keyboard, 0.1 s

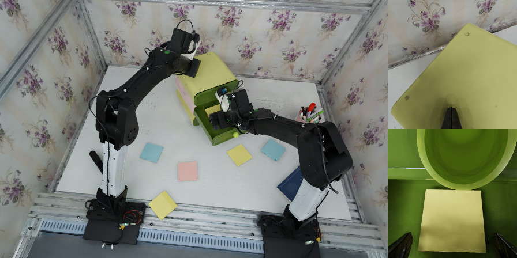R 125 764 581, -31 72 62, 89 0 45, 91. L 4 635 724, 33 68 66, 89 1 -45, 0. Camera 875, 1 83 56, 100 -2 0

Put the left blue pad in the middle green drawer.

R> a1 r25 s11 i1 q1 j1
